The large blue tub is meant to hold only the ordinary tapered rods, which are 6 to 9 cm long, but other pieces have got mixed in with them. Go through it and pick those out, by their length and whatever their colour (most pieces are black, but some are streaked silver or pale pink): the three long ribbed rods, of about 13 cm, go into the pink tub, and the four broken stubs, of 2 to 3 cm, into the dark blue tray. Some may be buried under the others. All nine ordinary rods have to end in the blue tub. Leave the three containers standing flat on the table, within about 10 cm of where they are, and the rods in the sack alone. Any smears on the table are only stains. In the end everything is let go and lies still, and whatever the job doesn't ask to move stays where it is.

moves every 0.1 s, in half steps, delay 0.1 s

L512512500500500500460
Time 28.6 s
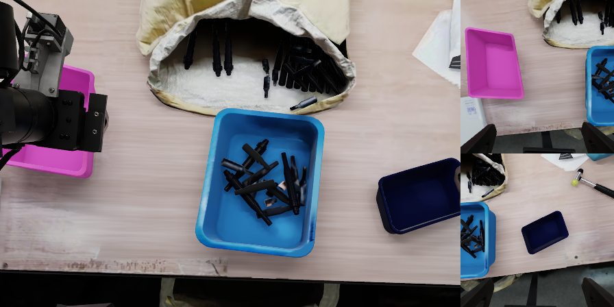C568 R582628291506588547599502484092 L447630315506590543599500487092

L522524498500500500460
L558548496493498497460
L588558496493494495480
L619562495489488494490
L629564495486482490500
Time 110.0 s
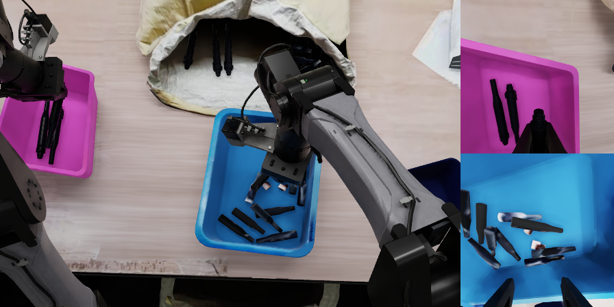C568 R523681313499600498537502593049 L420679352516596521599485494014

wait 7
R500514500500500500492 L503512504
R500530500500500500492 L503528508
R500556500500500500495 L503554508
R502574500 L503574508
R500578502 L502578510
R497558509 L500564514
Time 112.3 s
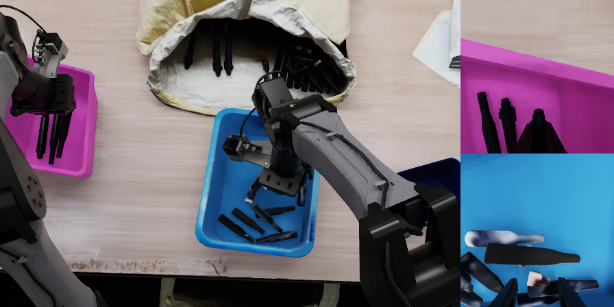C568 R524698313500600498537502593043 L420692353515596524599486494014

R500518500 L506548499494498499490
R500514500 L506544499494498499490
R502514500 L506542499494498499490
R502514498 L506544499494498499490
R502510498 L506544499494498499490
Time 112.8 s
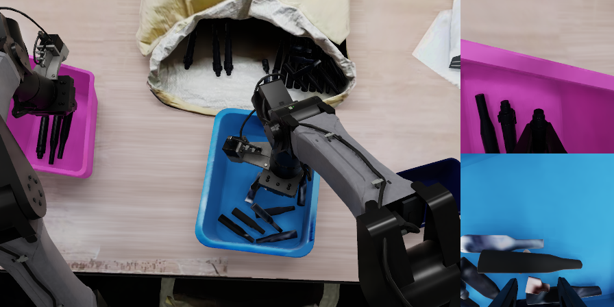C568 R524700313500600498537502593043 L420694353515596524599486494014

R500504502 L506538497494498499490
L504522497
L500506502
L496498503
L496498501
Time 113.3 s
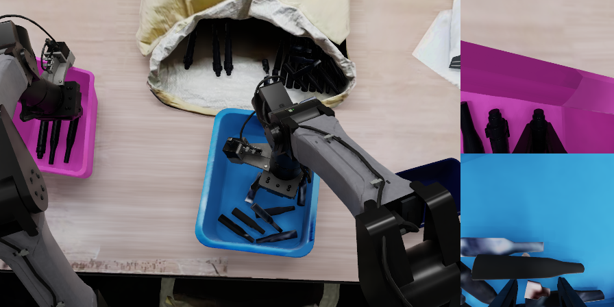C568 R524701313500600499537501593043 L421699352516596522599484495014

hold
hold
hold
R502500498500500500460 L498498498498500500517
R502500498500500500460 L498498498498500500517
R502500498500500500480 L500498498500500500514
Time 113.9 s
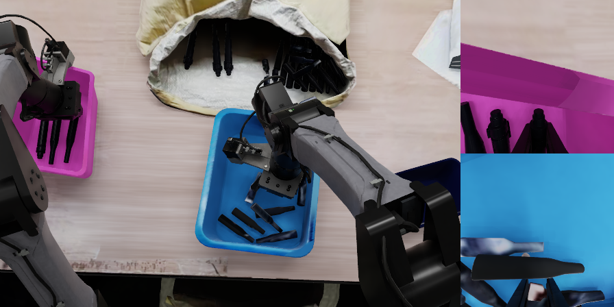C568 R524701313500600499537501593010 L421699353516596522599485495022

hold
hold
hold
R500480500 L500480500
R500464502 L500464500
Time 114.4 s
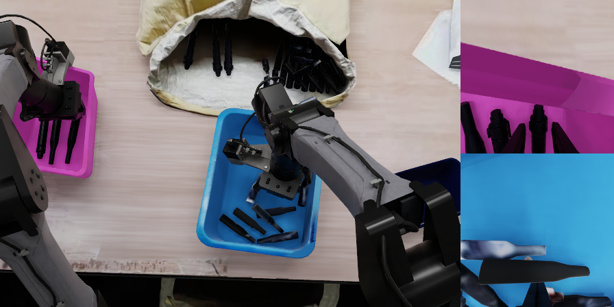C568 R524701313500600498537502593000 L421699353516596522599485495029

R500420500 L500418502
R500378502 L500374502
R512358500502508502500 L519362493500504502500
R529358489502514502500 L542366475498506502500
R578394469498534500500 L592398444494516503506
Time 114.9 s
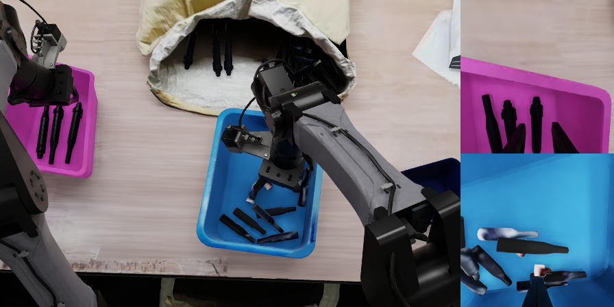C568 R523687315499600500537500593000 L421685354515596522599486494029

R621428460496552501500 L632426426491522506506
R655456456496574501500 L656450413489528506500
R661474453496586501500 L661470407485530509500
R649482457498592500500 L651480410486530512500
R642484462502594502500 L645482411486532514500
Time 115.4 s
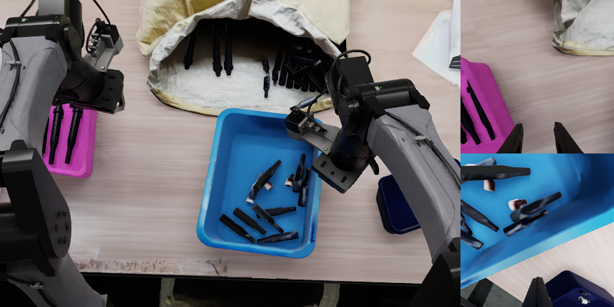C568 R548681309500600497569502572000 L450677343515598513596488475035

R643490468504590501500 L642484412486532516500
R647492472508588501500 L639484410488532516500
R627500481510570498500 L637488409489530518500
R607504486510554498500 L633490407491530518500
R568504497512530498500 L629494412493526517500
